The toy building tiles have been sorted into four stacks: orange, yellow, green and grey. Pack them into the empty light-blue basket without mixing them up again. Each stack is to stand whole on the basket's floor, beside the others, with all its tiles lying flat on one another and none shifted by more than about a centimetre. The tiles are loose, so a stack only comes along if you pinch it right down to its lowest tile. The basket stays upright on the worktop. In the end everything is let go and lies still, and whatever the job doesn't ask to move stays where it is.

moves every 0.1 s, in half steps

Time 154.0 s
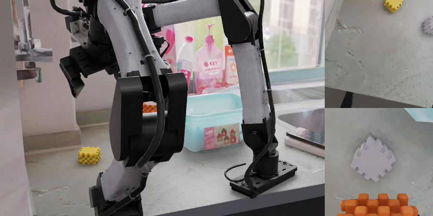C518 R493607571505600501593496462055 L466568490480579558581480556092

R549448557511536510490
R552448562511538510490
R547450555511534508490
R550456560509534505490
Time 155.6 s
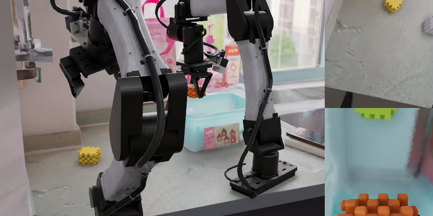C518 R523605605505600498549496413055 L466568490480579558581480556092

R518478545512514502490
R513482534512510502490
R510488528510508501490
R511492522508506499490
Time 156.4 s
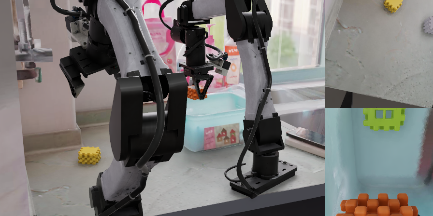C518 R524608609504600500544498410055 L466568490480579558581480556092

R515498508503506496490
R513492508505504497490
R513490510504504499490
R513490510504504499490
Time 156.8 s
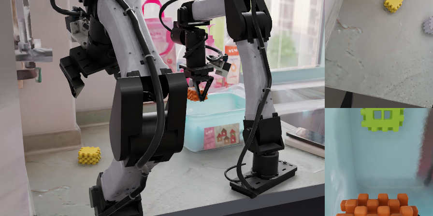C518 R524609609505600499544497410055 L466568490480579558581480556092

R513488510504504499490
R509488507
R505490507
R503488506
R503490506
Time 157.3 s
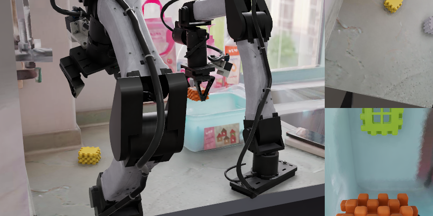C518 R525609609505600499543497410055 L466568490480579558581480556092

R503490506
R501490506
R499490506
R497492504
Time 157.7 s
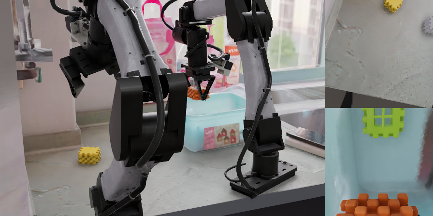C518 R526608610505600500542498409055 L466568490480579558581480556092

R498494502
R500496500
R500496500
R500496500
R500496500
R500496500
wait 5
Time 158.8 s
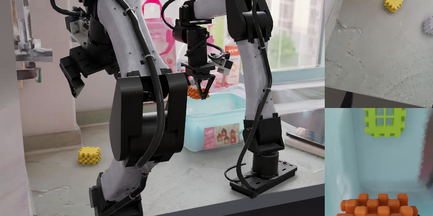C518 R525608610505600501542499409055 L466568490480579558581480556092

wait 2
R501518496
R503534492
R506564483500500500490
R512590475
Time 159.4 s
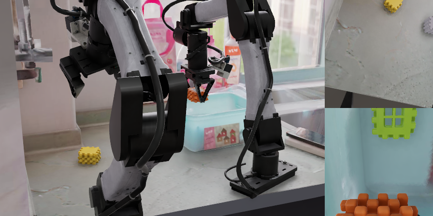C518 R525610611503600506542504409055 L466568490480579558581480556092

R512596471493500495490
R512596473493500495490
R512588475493498495490
R512580473491498495490
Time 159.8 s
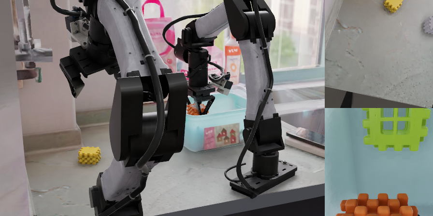C518 R525624611502600508542506410055 L466568490480579558581480556092

R512562475491498495490
R510560475491498495490
R509560477491498495490
R512562475489498494490
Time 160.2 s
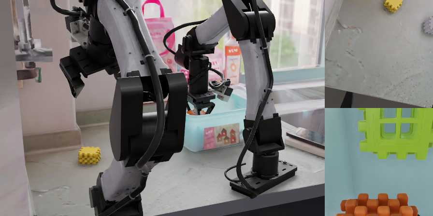C518 R525629611501600510542509410055 L466568490480579558581480556092

R512560473487498492490
R512554473487498492490
R512556473485498492490
R509556477487498492490
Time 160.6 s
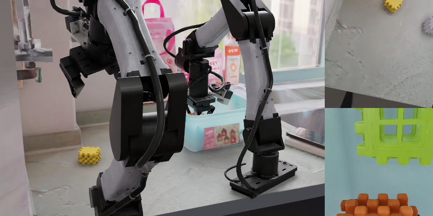C518 R525631611501599510542509410055 L466568490480579558581480556092

R509558477487498492490
R512554475485498492490
R512552475485498492490
R510550475487498492490
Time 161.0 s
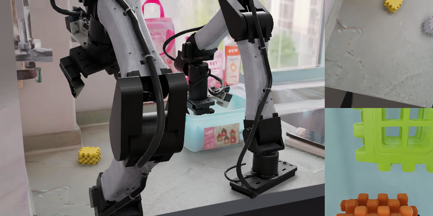C518 R525633611501600510542509410055 L466568490480579558581480556092

R509546477487498492490
R512544473487498492490
R512542473487498492490
R512540475487498492490
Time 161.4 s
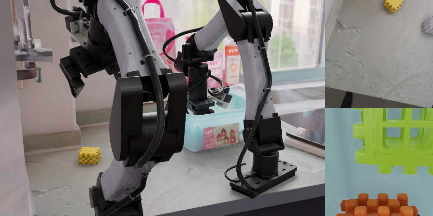C518 R525634611501600509542508410055 L466568490480579558581480556092

R512540473487498492490
R509534477489498494490
R504518486494498497490
R501506496
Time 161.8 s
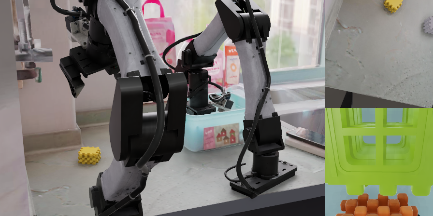C518 R526639609504600504542502409055 L466568490480579558581480556092

hold
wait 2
R500504498
R500506500
R500506500498500500490
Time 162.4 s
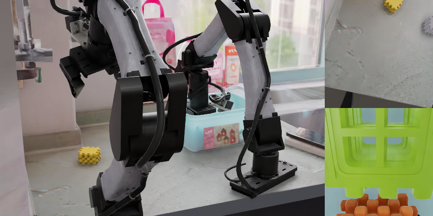C518 R526639608504600505543502410055 L466568490480579558581480556092

R500506500
R500502500498500500514
R498500500500500500509
R498500500500500500505
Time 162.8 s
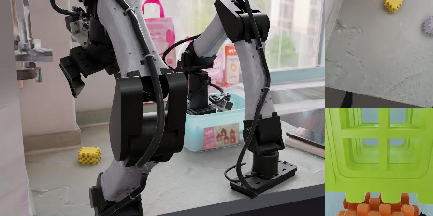C518 R526640609504600504543502410064 L466568490480579558581480556092

hold
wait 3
R500480500504502503500
R500460500508502503500
R498436502513502508500
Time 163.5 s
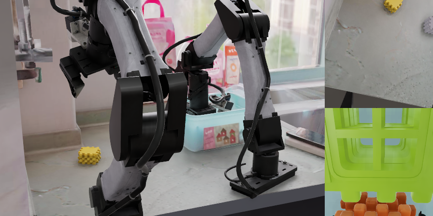C518 R527639608504600504543502410063 L466568490480579558581480556092

R497410508521502511500
R494392513528502514500
R492386517534500517500
R488368516526496514500
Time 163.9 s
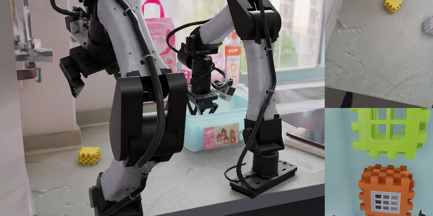C518 R526625609499599515542514411063 L466568490480579558581480556092

R486352512517492510500
R461368507513484510500
R436392497515478510500
R422416477509472509500
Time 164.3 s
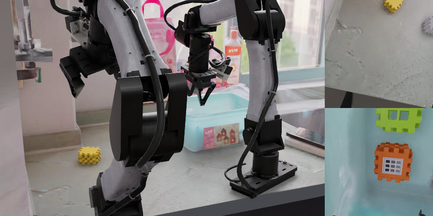C518 R522609607497599516548515414063 L466568490480579558581480556092

R416438466505470507500
R414456466505472507500
R411472459501470506500
R435482471499480506500
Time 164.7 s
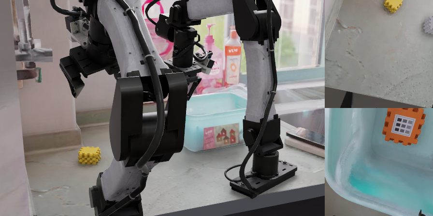C518 R510605601494599516562516423063 L466568490480579558581480556092

R435486471497480504528
R428484466497476504528
R411484455497470504514
R434484467497478506500
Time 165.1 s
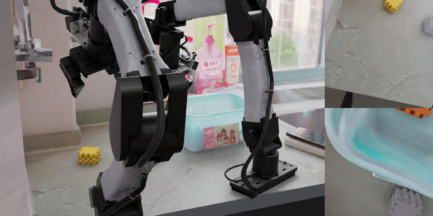C518 R500606595495599512572512431091 L466568490480579558581480556092

R434484468497478506500
R426484465497476506500
R409484457497470506500
R430486466497476506500
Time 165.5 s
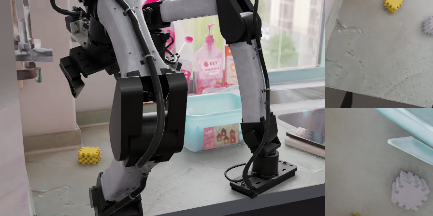C518 R490606590495599510580510441091 L466568490480579558581480556092

R432488466497476506500
R427488461495474503500
R412492453495468503500
R431492462495474505500
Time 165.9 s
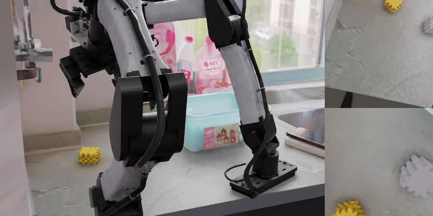C518 R480607584495600507587508451091 L466568490480579558581480556092

R433492462495474505500
R429490460495474505500
R412492451497468506500
R433494458495476503500
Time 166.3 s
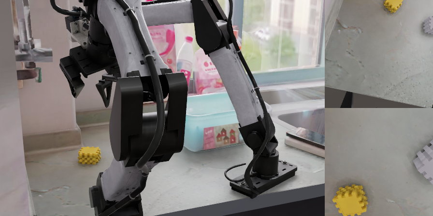C518 R470609579496600505593506463091 L466568490480579558581480556092

R433496458495476503500
R429494458495476503500
R416498450495472505500
R435498457495478505500
